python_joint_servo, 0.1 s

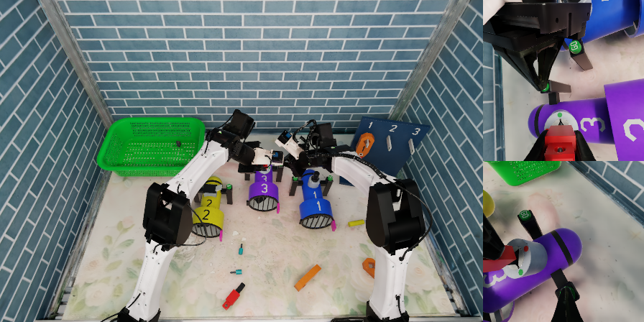R joints 13 121 94 -24 -31 -33, 505 -102 114, 41 62 -67, 83 -55 0, 0. L joints -28 135 128 -52 25 72, 470 -32 146, 22 -60 -77, -90 18 -40, 23. Camera -106 45 886, 63 0 -78, -1 -100 0
right.servo_j([0.218, 2.105, 1.633, -0.420, -0.541, -0.577])
right.gripper.move(0.000)
left.servo_j([-0.481, 2.348, 2.238, -0.903, 0.442, 1.265])
left.gripper.move(0.023)

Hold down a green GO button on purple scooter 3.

right.servo_j([0.219, 2.124, 1.634, -0.419, -0.532, -0.582])
left.servo_j([-0.484, 2.350, 2.235, -0.892, 0.439, 1.264])
left.gripper.move(0.000)
